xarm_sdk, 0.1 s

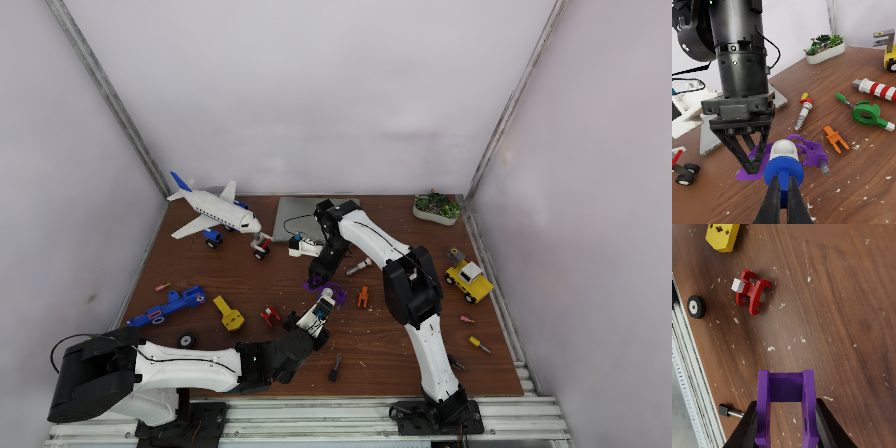R 315 -4 109, -30 44 -84, 84 -30 -46, 36. L 216 -23 168, 88 -41 -24, -47 -82 -33, 6. Camera -120 -53 896, 63 -1 -78, -1 -100 1
right.set_servo_cartesian([315.1, -3.8, 109.2, -151.6, -16.2, 61.7])
right.set_gripper_position(323)
left.set_servo_cartesian([216.2, -22.6, 168.3, -126.2, -65.6, -81.3])
left.set_gripper_position(58)

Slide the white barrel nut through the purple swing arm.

right.set_servo_cartesian([315.0, -0.4, 144.0, -150.0, -20.2, 59.5])
right.set_gripper_position(200)
left.set_servo_cartesian([216.5, -22.7, 168.7, -126.1, -65.7, -81.4])
left.set_gripper_position(0)
